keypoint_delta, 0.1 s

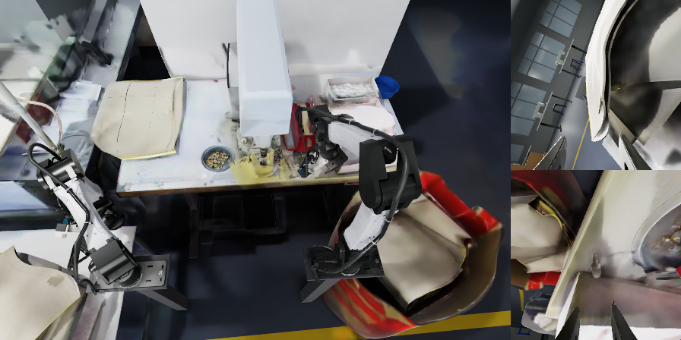R 258 815 526, 32 93 18, -49 0 87, 26. L -591 965 230, -51 14 -85, -34 88 34, 44. Camera 878, 0 85 52, 100 0 0

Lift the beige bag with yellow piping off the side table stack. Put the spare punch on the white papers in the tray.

R498528500504496508506498499 L493507473499497500495505503
